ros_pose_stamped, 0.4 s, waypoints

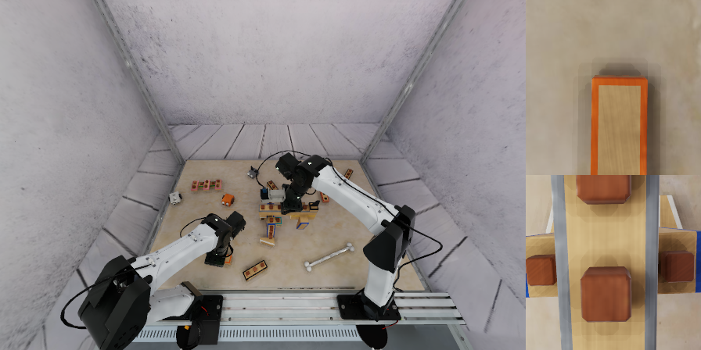R 292 -19 196, -1 26 -96, 100 0 -1, 31. L 161 241 68, 3 25 -97, 99 -13 0, 56. Camera -43 62 784, 65 0 -76, 0 -100 0
right_pose: {position: {x: 0.2922, y: -0.0189, z: 0.1958}, orientation: {x: -0.702, y: -0.699, z: -0.090, w: 0.097}}
right_gripper: {position: 0.0313}
left_pose: {position: {x: 0.1615, y: 0.2411, z: 0.0685}, orientation: {x: -0.746, y: -0.654, z: -0.097, w: 0.085}}
left_gripper: {position: 0.0565}

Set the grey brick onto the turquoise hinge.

right_pose: {position: {x: 0.2925, y: -0.0200, z: 0.1873}, orientation: {x: -0.696, y: -0.706, z: -0.095, w: 0.092}}
right_gripper: {position: 0.0000}
left_pose: {position: {x: 0.1616, y: 0.2412, z: 0.0685}, orientation: {x: -0.746, y: -0.653, z: -0.098, w: 0.085}}
left_gripper: {position: 0.0573}
